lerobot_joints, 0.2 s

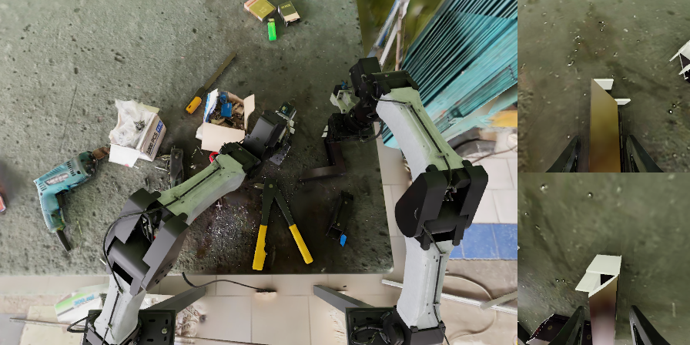R joints 8 141 125 -73 -11 -1, 472 -214 40, -1 20 -98, 14 -97 -20, 45. L joints -38 136 98 -9 -2 -3, 482 -57 28, 56 -39 -73, -57 -82 0, 45. Camera 157 3 751, 29 0 -96, -1 -100 0
{"right_j1.pos": 7.6, "right_j2.pos": 140.9, "right_j3.pos": 124.9, "right_j4.pos": -73.1, "right_j5.pos": -11.3, "right_j6.pos": -1.1, "right_grip.pos": 48, "left_j1.pos": -37.7, "left_j2.pos": 135.5, "left_j3.pos": 97.7, "left_j4.pos": -9.1, "left_j5.pos": -2.2, "left_j6.pos": -2.6, "left_grip.pos": 48}

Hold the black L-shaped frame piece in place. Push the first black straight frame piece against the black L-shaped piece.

{"right_j1.pos": 7.7, "right_j2.pos": 141.3, "right_j3.pos": 124.9, "right_j4.pos": -73.7, "right_j5.pos": -11.6, "right_j6.pos": -0.8, "right_grip.pos": 43, "left_j1.pos": -37.7, "left_j2.pos": 135.5, "left_j3.pos": 97.7, "left_j4.pos": -9.1, "left_j5.pos": -2.2, "left_j6.pos": -2.6, "left_grip.pos": 43}
